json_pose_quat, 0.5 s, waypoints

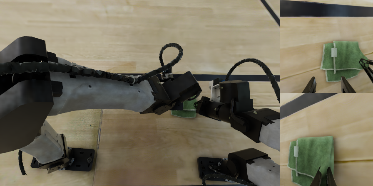R 230 -199 33, 52 24 -82, -11 -93 -34, 9. L 225 -79 72, 46 -33 -83, -9 -94 32, 41. Camera -25 42 562, 48 -1 -88, 6 -100 4
{"right": {"position": [0.230, -0.199, 0.033], "rotation": [0.152, -0.948, 0.098, -0.260], "gripper": 0.009}, "left": {"position": [0.225, -0.079, 0.072], "rotation": [0.170, 0.956, -0.002, 0.240], "gripper": 0.041}}

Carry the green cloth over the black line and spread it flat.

{"right": {"position": [0.231, -0.182, 0.050], "rotation": [0.205, -0.938, 0.111, -0.257], "gripper": 0.000}, "left": {"position": [0.247, -0.086, 0.044], "rotation": [0.248, 0.943, -0.027, 0.218], "gripper": 0.040}}
